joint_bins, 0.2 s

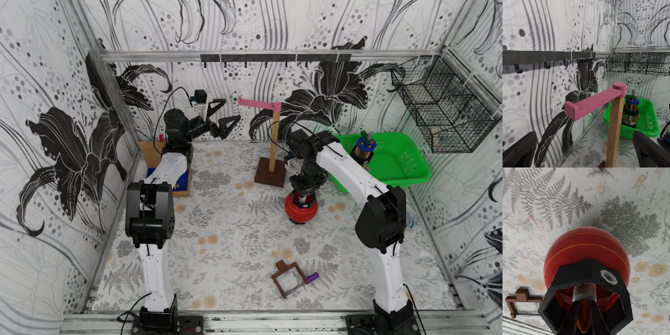R joints 27 124 121 -86 0 0, 370 -108 146, 1 1 -100, 47 -88 0, 13. L joints -3 122 96 40 55 -14, 558 136 347, 51 -85 13, -86 -51 -1, 91. Camera -143 68 919, 63 0 -78, -1 -100 0

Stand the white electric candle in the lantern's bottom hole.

129 128 124 132 128 129 0 128 128 128 128 128 128 254
